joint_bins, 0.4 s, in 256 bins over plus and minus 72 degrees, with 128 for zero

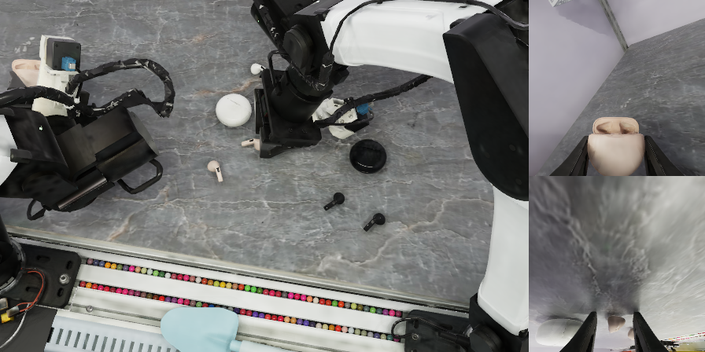R joints 45 111 72 -42 -20 118, 232 3 14, -12 35 -93, -95 -31 0, 37. L joints -52 67 16 -26 -80 -46, 217 295 99, 80 57 -18, 42 -75 -51, 49. Camera -148 -61 695, 43 8 -90, 17 -99 0

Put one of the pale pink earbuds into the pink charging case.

128 128 127 129 128 128 33 128 128 128 128 128 128 22
